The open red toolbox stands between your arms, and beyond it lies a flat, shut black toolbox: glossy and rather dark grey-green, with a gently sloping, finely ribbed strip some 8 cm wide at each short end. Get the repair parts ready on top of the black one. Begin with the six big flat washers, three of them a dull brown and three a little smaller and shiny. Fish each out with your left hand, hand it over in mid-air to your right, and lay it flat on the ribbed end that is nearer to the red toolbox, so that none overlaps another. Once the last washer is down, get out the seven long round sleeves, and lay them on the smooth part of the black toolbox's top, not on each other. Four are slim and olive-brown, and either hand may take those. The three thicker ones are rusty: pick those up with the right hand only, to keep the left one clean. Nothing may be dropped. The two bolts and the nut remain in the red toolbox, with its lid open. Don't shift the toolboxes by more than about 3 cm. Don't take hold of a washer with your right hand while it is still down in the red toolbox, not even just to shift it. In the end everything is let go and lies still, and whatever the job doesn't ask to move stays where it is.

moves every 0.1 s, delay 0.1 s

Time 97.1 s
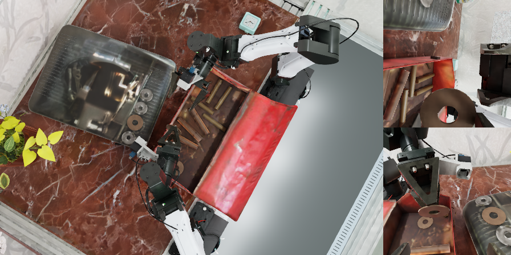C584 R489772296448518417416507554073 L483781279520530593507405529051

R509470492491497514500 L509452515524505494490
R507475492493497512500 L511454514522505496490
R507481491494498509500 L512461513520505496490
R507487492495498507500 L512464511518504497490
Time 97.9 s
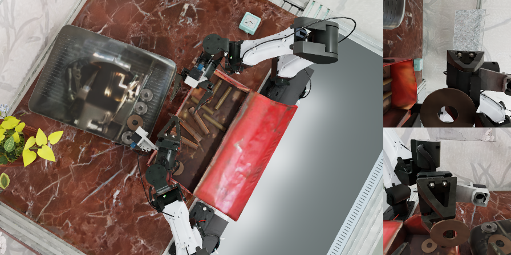C584 R491765293449504414414502551073 L486771286524507597498400507051

R504498499 L509480508507502501490
R504499499 L507480508507501501490
R503499500 L504479506507501502490
R502498500 L503476504508501502490
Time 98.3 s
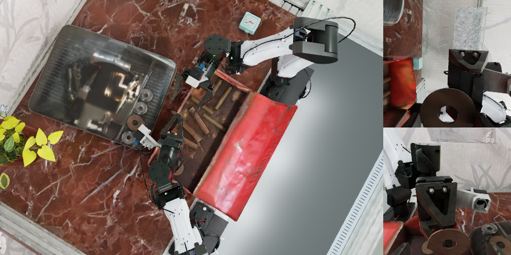C584 R491764293449502414414501551073 L488772287525508597497400509051

R501498500 L502475503508501502490
L503475503508501502490
L503475503508502502490
L503478502508502502490
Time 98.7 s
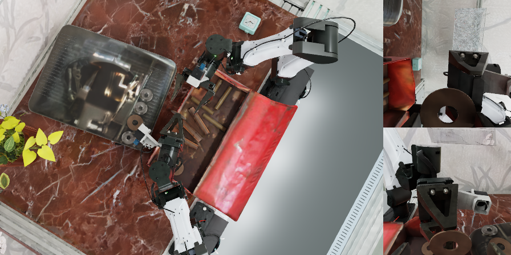C584 R491764293449502414414501551073 L488770288525506597498400506051

L502483501506501502490
L502490500503501501490
L502495499
L501498500
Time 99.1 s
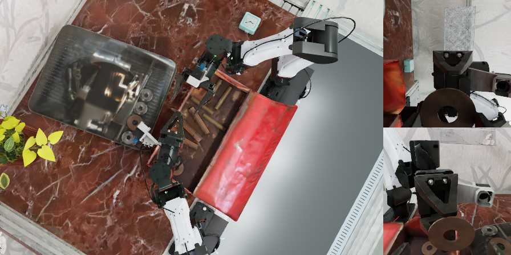C584 R491764293449502414414501551073 L488765289525500597499400501051

L501502500
L501504500
L501504500
L500504500
L500504500
L500504500
L500504500
L500503500
